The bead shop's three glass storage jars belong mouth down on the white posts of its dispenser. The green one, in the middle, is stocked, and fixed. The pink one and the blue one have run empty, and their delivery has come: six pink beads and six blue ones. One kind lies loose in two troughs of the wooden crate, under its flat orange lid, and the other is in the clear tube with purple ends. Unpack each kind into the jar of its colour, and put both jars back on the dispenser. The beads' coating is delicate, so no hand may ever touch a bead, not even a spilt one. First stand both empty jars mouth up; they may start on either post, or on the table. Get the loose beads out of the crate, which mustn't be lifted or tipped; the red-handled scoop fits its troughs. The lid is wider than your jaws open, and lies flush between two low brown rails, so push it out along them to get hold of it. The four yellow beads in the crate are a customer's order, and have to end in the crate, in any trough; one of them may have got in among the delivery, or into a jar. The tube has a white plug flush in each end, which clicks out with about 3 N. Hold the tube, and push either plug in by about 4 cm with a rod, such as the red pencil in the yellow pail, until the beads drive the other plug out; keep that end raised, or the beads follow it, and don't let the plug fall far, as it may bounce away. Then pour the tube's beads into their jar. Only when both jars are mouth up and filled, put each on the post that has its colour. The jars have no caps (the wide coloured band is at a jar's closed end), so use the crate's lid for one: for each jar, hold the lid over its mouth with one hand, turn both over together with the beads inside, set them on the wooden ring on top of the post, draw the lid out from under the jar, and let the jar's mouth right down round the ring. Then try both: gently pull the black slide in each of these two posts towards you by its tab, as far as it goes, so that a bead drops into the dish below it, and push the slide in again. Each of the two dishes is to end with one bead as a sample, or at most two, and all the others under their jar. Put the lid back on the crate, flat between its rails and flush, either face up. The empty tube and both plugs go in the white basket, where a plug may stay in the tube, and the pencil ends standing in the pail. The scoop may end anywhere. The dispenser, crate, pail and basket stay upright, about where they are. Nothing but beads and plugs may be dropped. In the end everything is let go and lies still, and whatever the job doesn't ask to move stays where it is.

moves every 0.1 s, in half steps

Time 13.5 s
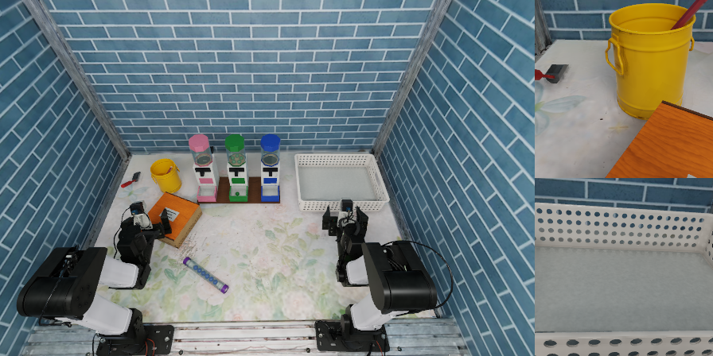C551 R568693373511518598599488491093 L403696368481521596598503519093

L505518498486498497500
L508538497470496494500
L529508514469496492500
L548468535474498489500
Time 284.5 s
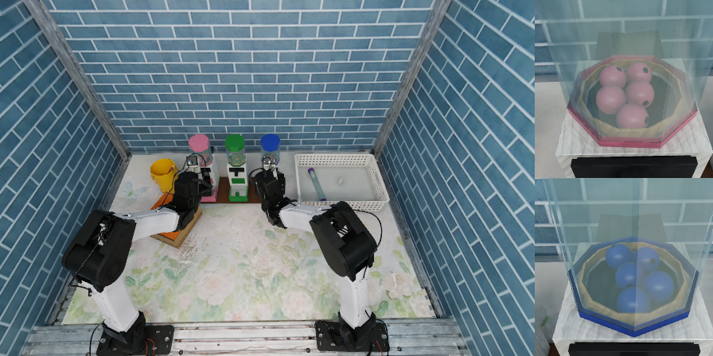C551 R504684406498531595600499502046 L443686403498532595600501501045

L507496509
L505496504
hold
hold
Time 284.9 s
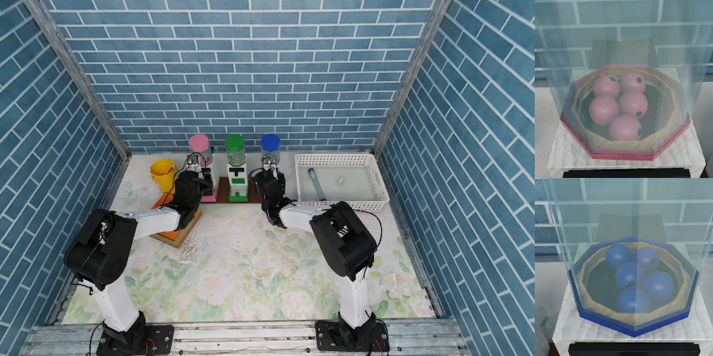C551 R504684406498531595600499502046 L443685404499531595600500501045

hold
hold
R500502500500500500460 L500502500499500502461
R500502500500500500460 L500502500499500502461
R500502500500500500481 L500502500499500502480
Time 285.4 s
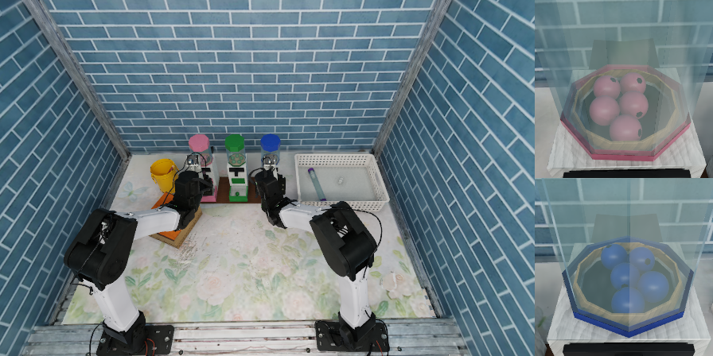C551 R505685406499531595600499501012 L443685404499531595600500501013

R496502498500496500495 L501502498500500500494
R496500498500496500495 L501502498500500500494
R496500498500496500495 L501502498499500502494
R498500495 L500500496
R499500491500498500490 L499500491500498500490
R499500480 L499500480
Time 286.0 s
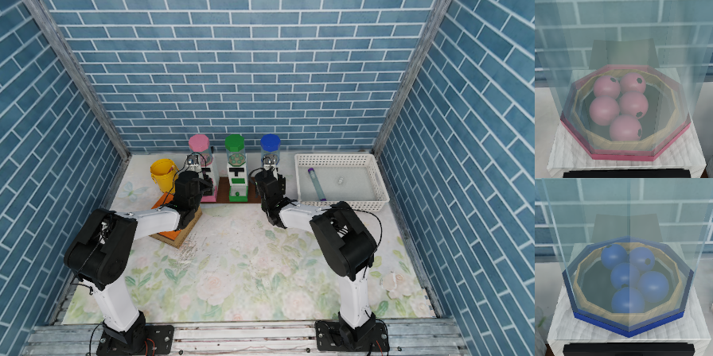C551 R505685406499531595600499501012 L443685404499531595600500501013

R499500470 L498500469
R500500457 L496502457
R506500448 L496502446
R507500445 L497502445
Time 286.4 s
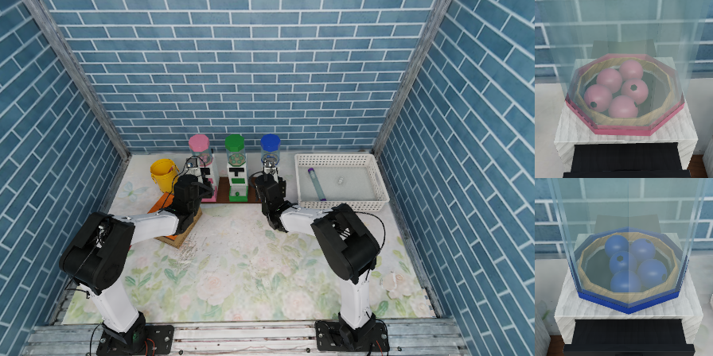C551 R505684403499530595600499501012 L443685401499530595600500501013

R508500449 L497502449
R507500455 L497502455
R507500462 L496502462
R506500464 L497502464
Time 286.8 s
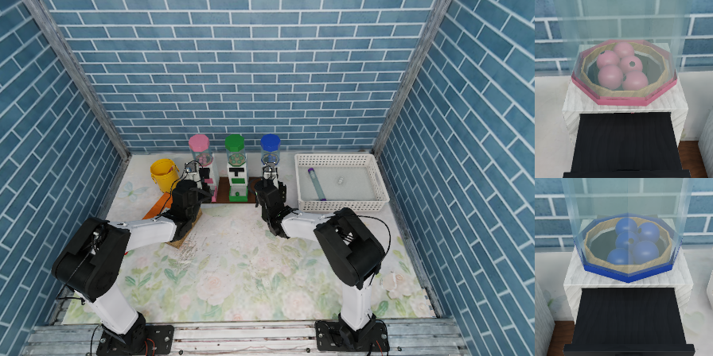C551 R505684398499530595600499502012 L443685396499530595600500501013

R505500465 L497502464
R505500465 L497502464
R505500467 L498502467
R505500467 L498502467497500501490
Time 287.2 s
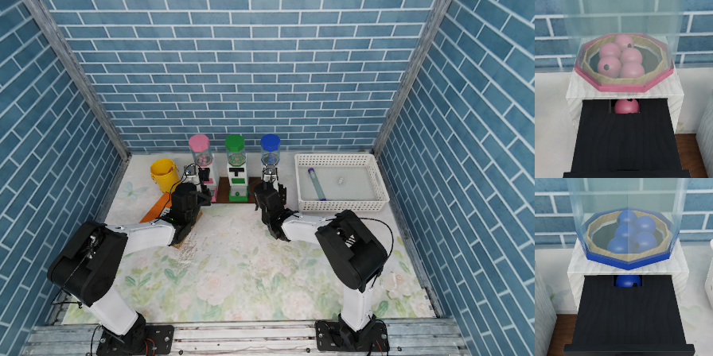C551 R505684395499530595600499502012 L443685393499530595600500501013

R505500472 L498502473
R503500476 L497502475
R505500478 L498502480
R505500478 L498502480
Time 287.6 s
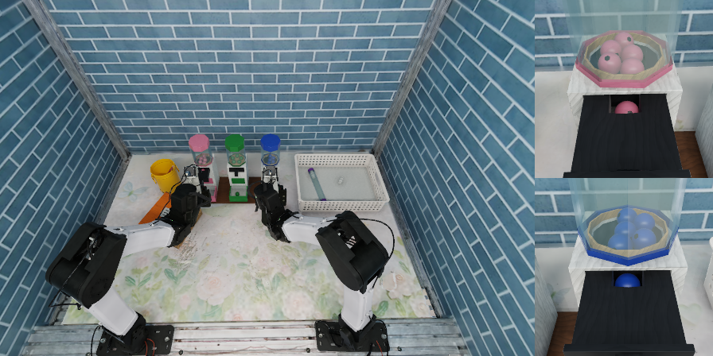C551 R505684394499530595600499502012 L443685392499530595600500501013

R505500478 L497502481
R505500478 L498502480
R504500484 L498502484
R505500493 L497502490
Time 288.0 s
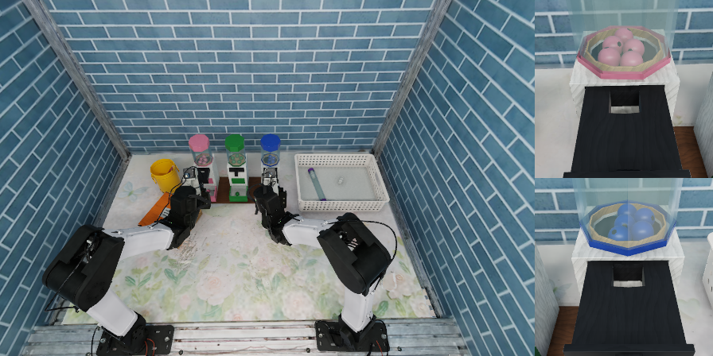C551 R505684392499530595600499502012 L443685390499530595600500501013

R503500497 L497502497
R503500497
R504500500
hold
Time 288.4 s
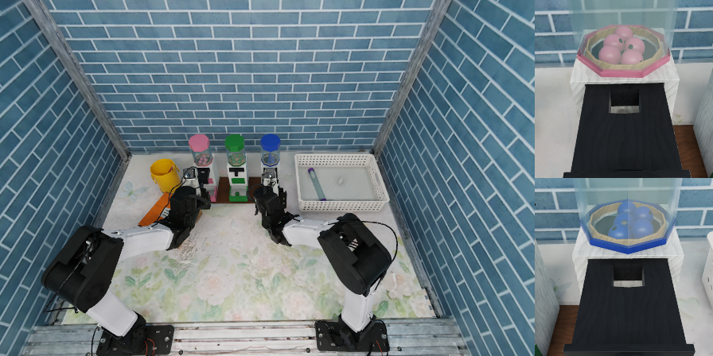C551 R505684392499530595600499502012 L444685390499530595600500501013

hold
hold
hold
R498500504 L503502503
